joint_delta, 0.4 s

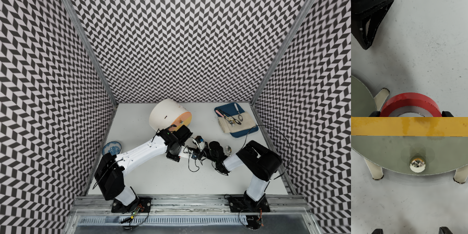R joints 36 104 26 59 -13 -3, 315 -29 58, 61 71 -35, 76 -65 -1, 51. L joints -50 90 75 -60 -5 62, 229 62 137, 22 -14 -96, -91 34 -26, 51. Camera -115 65 882, 63 1 -78, 0 -100 -1

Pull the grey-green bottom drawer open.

R517520535539554518501 L495464492498483512493
